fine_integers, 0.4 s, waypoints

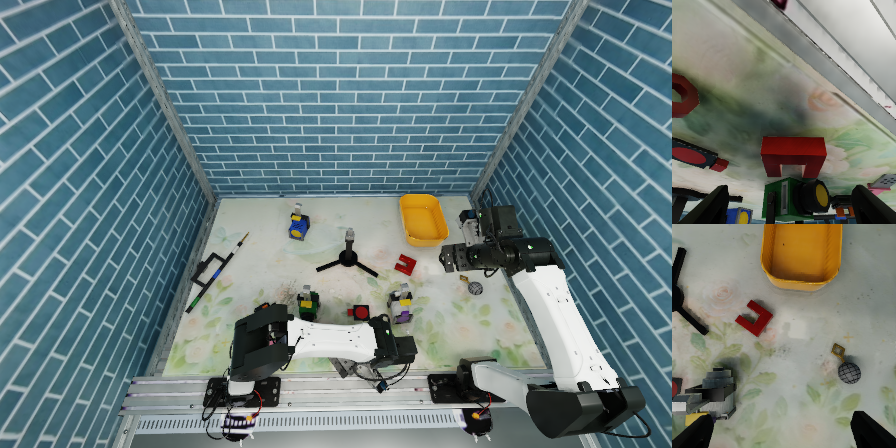R 270 -282 249, 51 6 -86, 11 -99 0, 92. L 92 19 65, 32 24 -92, -64 77 -2, 83. Camera -127 61 877, 64 -2 -77, -2 -100 1
27010,-28234,24913,-29947,-1613,-8358,9160,9196,1946,6549,-9408,25794,1675,8314

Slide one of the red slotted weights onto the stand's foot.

27013,-28227,24910,-29943,-1599,-8366,9160,10695,3581,3233,-9301,25629,1955,8202
